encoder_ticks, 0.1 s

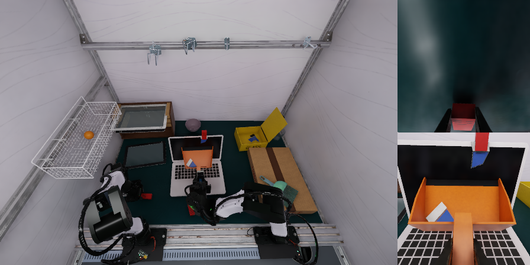R joints 75 114 51 41 73 22, 256 50 122, 99 3 -10, 3 -100 0, 21. L joints 26 81 41 -54 13 -65, 187 358 23, 5 -24 -97, 100 0 5, 26. Camera -134 52 890, 66 0 -75, -1 -100 0
2905,3346,2623,2517,2877,2300,21,2349,2972,2513,1436,2194,1305,26

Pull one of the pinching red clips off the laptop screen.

2905,3346,2623,2517,2877,2300,0,2352,2978,2505,1418,2195,1302,0
